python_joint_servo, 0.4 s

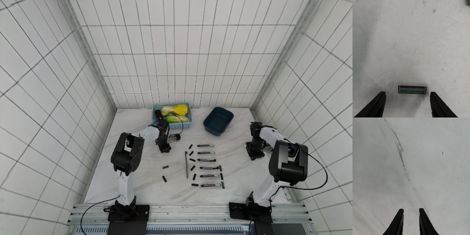R joints -7 103 69 -61 10 75, 280 -397 51, -13 -14 -98, -99 -4 14, 22. L joints -21 115 76 -40 10 50, 369 129 21, 11 -23 -97, -95 -31 -4, 57. Camera -118 61 892, 65 0 -76, 0 -100 -1
right.servo_j([-0.120, 1.800, 1.202, -1.070, 0.170, 1.306])
right.gripper.move(0.022)
left.servo_j([-0.372, 2.016, 1.331, -0.694, 0.170, 0.869])
left.gripper.move(0.057)

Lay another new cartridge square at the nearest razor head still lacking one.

left.servo_j([-0.380, 2.044, 1.348, -0.701, 0.171, 0.866])
